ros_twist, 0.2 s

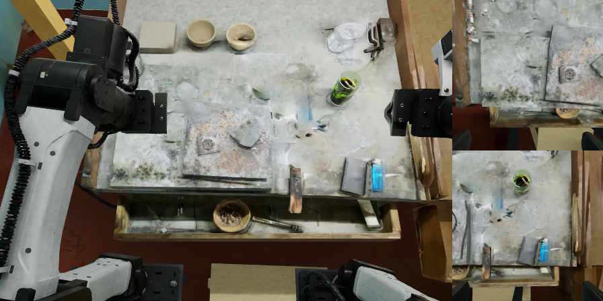R 277 -279 317, 47 0 -88, 0 -100 0, 94. L 284 201 253, 31 -3 -95, 2 -100 4, 94. Camera 20 26 804, 35 2 -94, 3 -100 0

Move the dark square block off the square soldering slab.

right_twist: {linear: {x: 0.000, y: 0.000, z: 0.000}, angular: {x: 0.00, y: 0.00, z: 0.00}}
right_gripper: {position: 0.094}
left_twist: {linear: {x: 0.017, y: -0.065, z: -0.067}, angular: {x: 0.00, y: 0.17, z: 0.11}}
left_gripper: {position: 0.088}
